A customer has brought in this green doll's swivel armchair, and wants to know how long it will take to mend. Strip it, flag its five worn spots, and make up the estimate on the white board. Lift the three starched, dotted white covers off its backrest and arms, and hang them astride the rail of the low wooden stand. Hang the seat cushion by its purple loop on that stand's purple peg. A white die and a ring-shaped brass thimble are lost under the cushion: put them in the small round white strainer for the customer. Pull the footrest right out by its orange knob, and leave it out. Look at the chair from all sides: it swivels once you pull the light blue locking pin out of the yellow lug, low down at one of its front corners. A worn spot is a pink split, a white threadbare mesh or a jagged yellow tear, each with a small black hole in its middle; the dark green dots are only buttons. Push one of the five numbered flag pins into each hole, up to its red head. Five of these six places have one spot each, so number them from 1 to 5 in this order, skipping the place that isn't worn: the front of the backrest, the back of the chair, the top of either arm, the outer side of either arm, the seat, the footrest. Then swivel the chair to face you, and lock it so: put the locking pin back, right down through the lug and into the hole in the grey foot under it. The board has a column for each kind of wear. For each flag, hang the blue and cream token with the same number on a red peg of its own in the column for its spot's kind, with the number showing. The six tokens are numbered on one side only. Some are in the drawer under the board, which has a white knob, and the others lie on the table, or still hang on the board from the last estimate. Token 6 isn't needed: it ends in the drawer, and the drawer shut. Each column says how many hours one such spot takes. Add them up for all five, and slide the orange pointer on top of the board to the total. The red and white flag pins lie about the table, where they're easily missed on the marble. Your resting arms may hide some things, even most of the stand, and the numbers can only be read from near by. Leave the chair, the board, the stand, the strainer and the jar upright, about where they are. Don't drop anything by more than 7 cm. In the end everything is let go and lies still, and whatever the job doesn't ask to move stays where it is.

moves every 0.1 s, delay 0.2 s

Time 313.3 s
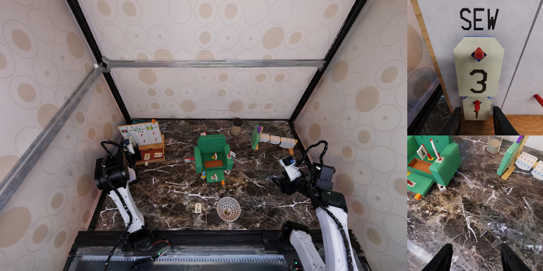C551 R585682336465567566588499547055 L398708397483520596598499518038

hold
hold
hold
hold
hold
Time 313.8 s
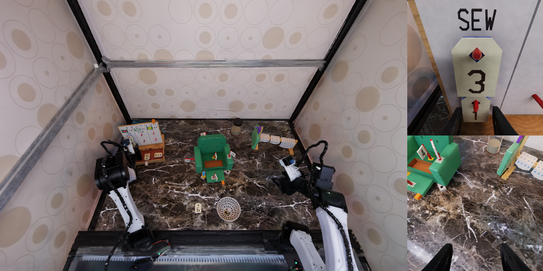C551 R585682336465567566588499547055 L398708397483520596598498517038

hold
L501502493499500500504
L503504487498501501500
L507508472491502504500
L510509459485504507500
L507504464480505511500
L503501475478507514500
